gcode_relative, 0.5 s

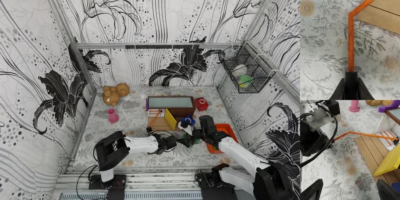R 224 -115 140, 29 78 -56, 93 -35 0, 88. L 195 50 46, 45 14 -88, 33 -94 1, 17. Camera -146 69 908, 64 -1 -77, -2 -100 0

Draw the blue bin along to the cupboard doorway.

T1 G91 G1 X0.0 Y0.0 Z0.0 A0.0 B0.0 C0.0 S88.6
T2 G91 G1 X-36.3 Y-3.3 Z-0.1 A0.1 B0.0 C2.2 S0.0
